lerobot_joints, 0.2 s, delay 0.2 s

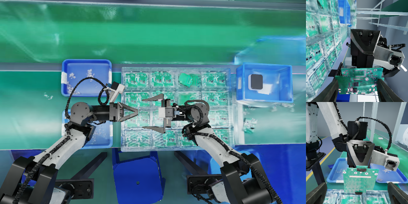R joints 22 110 44 66 -69 -1, 315 -17 182, -1 100 0, 100 1 2, 93. L joints -21 112 45 65 68 -90, 321 18 170, 1 -100 -2, 3 -2 100, 59. Camera 295 -2 816, 10 -7 -99, -1 -100 7
{"right_j1.pos": 21.6, "right_j2.pos": 109.9, "right_j3.pos": 44.3, "right_j4.pos": 66.0, "right_j5.pos": -68.9, "right_j6.pos": -0.9, "right_grip.pos": 99, "left_j1.pos": -21.1, "left_j2.pos": 111.8, "left_j3.pos": 44.8, "left_j4.pos": 64.6, "left_j5.pos": 68.3, "left_j6.pos": -89.7, "left_grip.pos": 63}

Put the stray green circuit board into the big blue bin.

{"right_j1.pos": 23.7, "right_j2.pos": 112.2, "right_j3.pos": 45.9, "right_j4.pos": 65.0, "right_j5.pos": -66.1, "right_j6.pos": -0.1, "right_grip.pos": 100, "left_j1.pos": -21.1, "left_j2.pos": 111.7, "left_j3.pos": 44.8, "left_j4.pos": 64.5, "left_j5.pos": 68.3, "left_j6.pos": -89.3, "left_grip.pos": 20}
